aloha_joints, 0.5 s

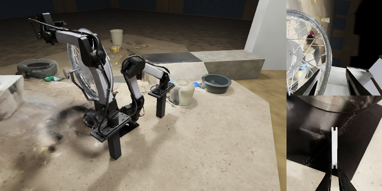R joints 77 147 42 23 19 64, 108 4 29, 33 7 -94, 22 -98 0, 12. L joints 5 101 103 -11 66 -90, 467 139 677, 50 -87 -6, 14 1 99, 56. Camera -580 714 904, 53 -66 -53, -78 -62 0
[0.087, 1.763, 1.804, -0.191, 1.147, -1.564, 0.61, 1.351, 2.571, 0.731, 0.407, 0.324, 1.113, 0.13]

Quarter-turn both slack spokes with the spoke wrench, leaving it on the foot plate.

[0.087, 1.763, 1.801, -0.191, 1.147, -1.564, 0.61, 1.352, 2.583, 0.715, 0.419, 0.318, 1.117, 0.00]
